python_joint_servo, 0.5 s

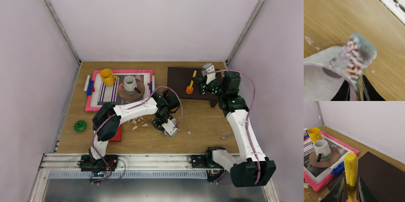R joints 3 60 59 -20 -34 -12, 330 -193 323, 75 59 -30, 62 -78 0, 10. L joints -60 113 92 -66 14 78, 158 -53 89, -19 -18 -97, -67 74 0, 7. Camera -173 16 950, 51 0 -86, 0 -100 0
right.servo_j([0.054, 1.053, 1.034, -0.347, -0.589, -0.217])
right.gripper.move(0.010)
left.servo_j([-1.045, 1.971, 1.607, -1.146, 0.249, 1.357])
left.gripper.move(0.007)

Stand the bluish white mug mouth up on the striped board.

right.gripper.move(0.000)
left.servo_j([-0.889, 1.833, 1.646, -1.313, 0.243, 1.297])
left.gripper.move(0.000)
